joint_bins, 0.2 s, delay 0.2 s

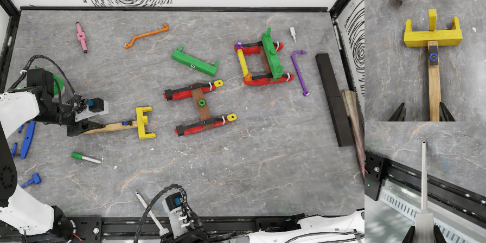R joints 101 81 50 -34 19 80, -11 26 109, 24 47 -85, 34 -86 -38, 20. L joints 7 103 54 -37 44 90, 310 225 47, 14 -69 -71, -99 -13 -7, 37. Camera -7 5 853, 36 -2 -93, -1 -100 2

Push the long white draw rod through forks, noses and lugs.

127 145 112 125 158 145 23 128 128 128 129 128 127 104
